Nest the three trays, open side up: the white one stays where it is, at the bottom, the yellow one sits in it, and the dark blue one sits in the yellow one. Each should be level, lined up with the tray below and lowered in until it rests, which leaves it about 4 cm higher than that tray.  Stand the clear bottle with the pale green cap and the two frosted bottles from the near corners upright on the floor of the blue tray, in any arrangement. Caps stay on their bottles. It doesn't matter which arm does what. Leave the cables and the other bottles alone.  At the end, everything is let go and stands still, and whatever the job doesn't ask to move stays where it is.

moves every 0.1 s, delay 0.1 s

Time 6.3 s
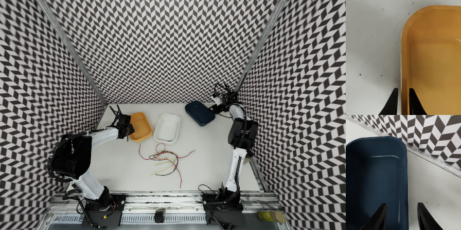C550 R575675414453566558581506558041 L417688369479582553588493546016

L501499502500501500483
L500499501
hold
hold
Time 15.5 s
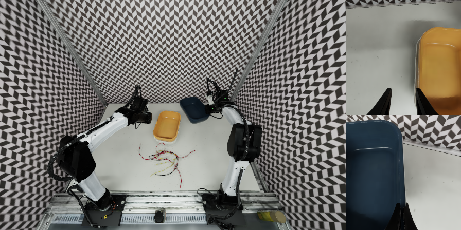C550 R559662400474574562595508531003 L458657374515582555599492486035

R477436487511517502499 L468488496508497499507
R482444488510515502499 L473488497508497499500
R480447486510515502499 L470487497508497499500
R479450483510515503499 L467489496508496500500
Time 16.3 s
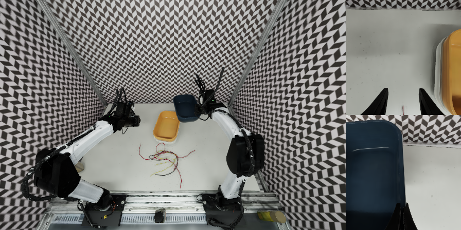C550 R543651389490573567599505510003 L439657369509578562600492495046

R469463477511515504499 L456490492509493501500
R471465477511516504499 L457489493509493501506
R474466478511517504499 L458490493509493502500
R476468479511518504499 L459490494509493502505
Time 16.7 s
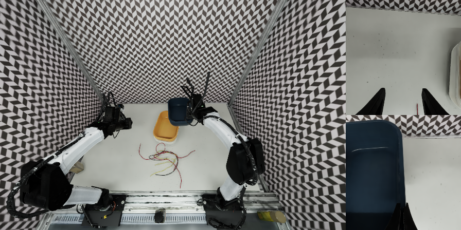C550 R531651380497574567600503501003 L424656365502575566600493504053

R476469478511517505499 L459492493509493502500
R477470478511517505499 L459491493509493502506
R478470478511518505499 L458491493508493503500
R478471478511518505499 L458490493508493503505
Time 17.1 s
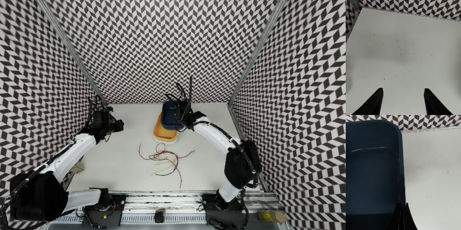C550 R520652372505573568600501492003 L410656361494572570599494514060

R477473478510518505499 L459491493508493503500
R478481482510513506499 L459492492508493504505
R479489486510509506499 L459492492508492504500
R487498494509507505499 L459491493508492504506
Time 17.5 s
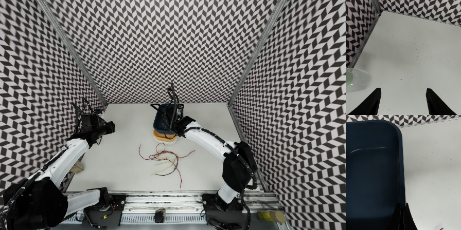C550 R510653362510572569599502484003 L396656358485568571597496524065

R493506499508506504499 L458491493509492505500
R497498507509506505499 L458491493508492505506
R497488511510505505499 L458491493508493505500
R497481511510504505499 L458489493508493506505
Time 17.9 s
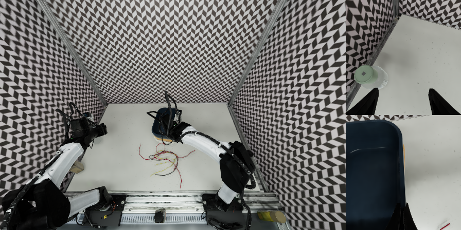C550 R508659358512572568598502482003 L382656354475565572593497536072

R497480510509504504499 L461490494508493506500
R498481509508504504499 L473491497507496505500
R498480509508504504499 L478495498506497504500
R497482508507503504499 L481499499505497504500
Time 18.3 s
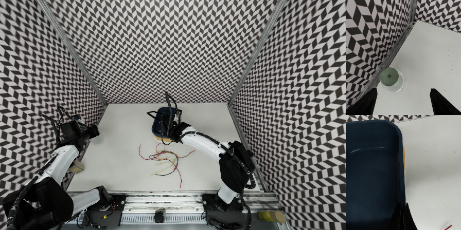C550 R508659359512571570598503480003 L371656351466561571590499544076

R497483506506502503499 L481503498504497503500
R497485505505501503499 L483505499503497503500
R497488503503500503499 L488503501502499502500
R498491502 L492504502502500502500
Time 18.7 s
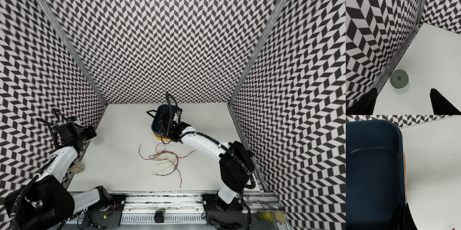C550 R507656361512568572598505479003 L366657349462560571588499548076

R500494500 L494505503502500502500
R500495500 L494507502
R501497499 L494509502
R501497499 L494508501
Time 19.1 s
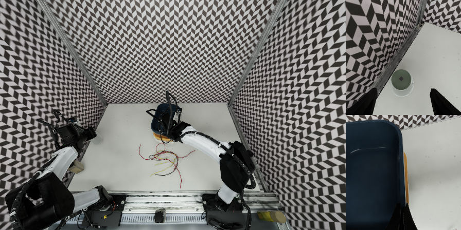C550 R507655361512567573597506478002 L365659349462559571588499548076

R501497499 L494507502502500502500
L495504502502500502500
L496501503502500502500
R499502499 L496499502502500502500
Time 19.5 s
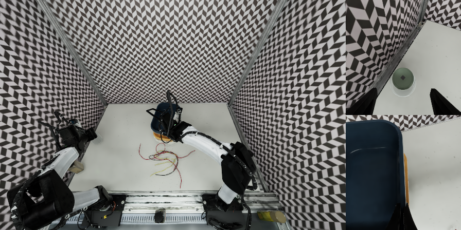C550 R507654361511566574597507479002 L364662349462560571587499549076

R499503499 L497499502
R499503499 L497500501
R500503499 L497500501
R499502499 L497500501
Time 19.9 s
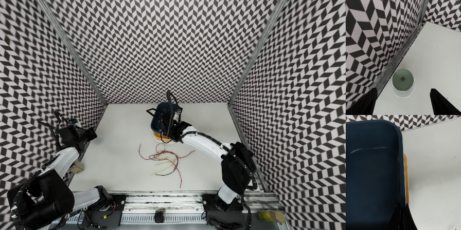C550 R507654361511567574597507479002 L364662349461559571587499549076

R500502499 L498500501
R500502499
R501502499
R501502499
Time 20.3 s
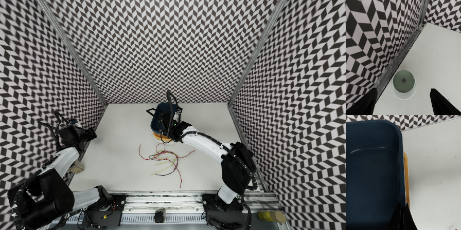C550 R507654361511567574597508479002 L363662350461558572587499549076

hold
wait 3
R502507501500501498499 L498507503
R504513501499503497499 L496513506
R504522501499503497499 L494521511
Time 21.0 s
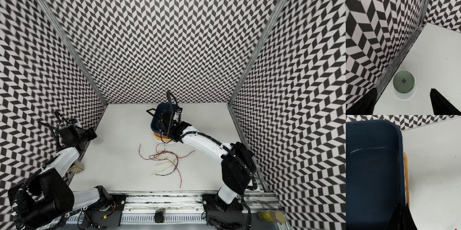C550 R507654361511567573597508479002 L363663350461558571587500549076

R504530502499503497499 L492524514
R504534502499503497499 L492520516
R503532503500503497499 L492515516504500502500
R501525504 L493507514504500502500
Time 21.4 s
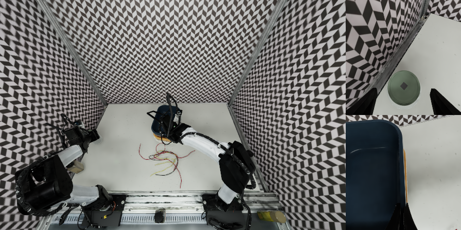C550 R508659360512568572598505479002 L361673353462561569587500549076

R501518504502502499499 L494502512504500502500
R501514504502502499499 L496497509504500502500
R502513504501503499499 L497495507504500502500
R502511503501502498499 L498494505503500502478
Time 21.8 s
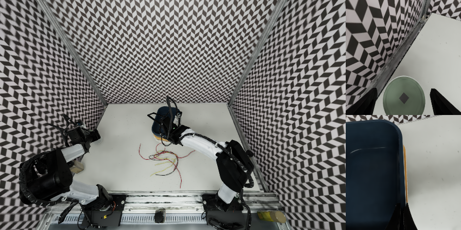C550 R507662360512568572598506479002 L360676356461559570587500549076

R502511503501502498499 L499496503502500501478
R502511503501502498499 L499498502501500500487
R503512503500502498499 L500498502
R503511502500502498499 L500499501
